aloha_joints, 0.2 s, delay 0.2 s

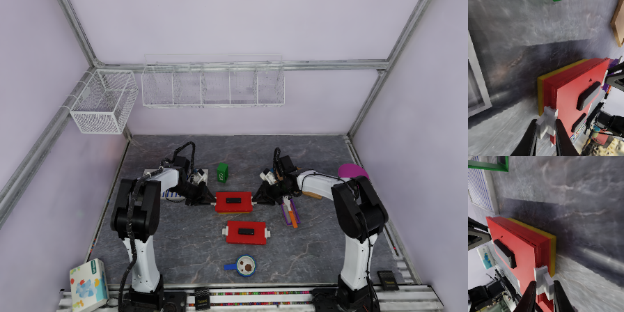R joints 22 115 71 -26 -41 30, 347 -44 49, 1 71 -71, -2 -71 -71, 17. L joints -8 114 71 -40 44 -11, 349 137 46, -1 -70 -71, 1 -71 70, 19. Camera -118 63 894, 64 -2 -77, -2 -100 1
[-0.139, 1.993, 1.238, -0.700, 0.768, -0.193, 0.20, 0.392, 2.001, 1.240, -0.459, -0.717, 0.529, 0.18]

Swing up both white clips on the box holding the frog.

[-0.281, 1.938, 1.353, -0.876, 0.385, -0.320, 0.00, 0.512, 2.032, 1.488, -0.846, -0.348, 0.562, 0.00]
